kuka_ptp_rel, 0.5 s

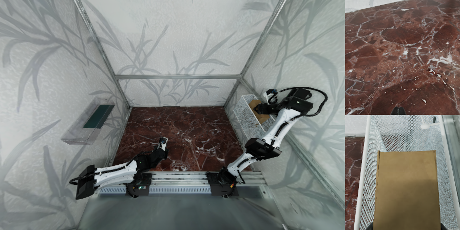R joints -43 111 146 -88 -25 -33, 350 -539 379, 68 -5 -73, -5 -100 3, 51. L joints -66 48 22 -7 -37 -21, 198 98 152, 81 -38 -44, -43 -90 0, 0. Camera -116 47 878, 64 0 -77, 0 -100 -1

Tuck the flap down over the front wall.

R: PTP_REL {A1 0.89, A2 -0.32, A3 -2.89, A4 1.07, A5 1.67, A6 -0.04}
R: GRIP(48.3)
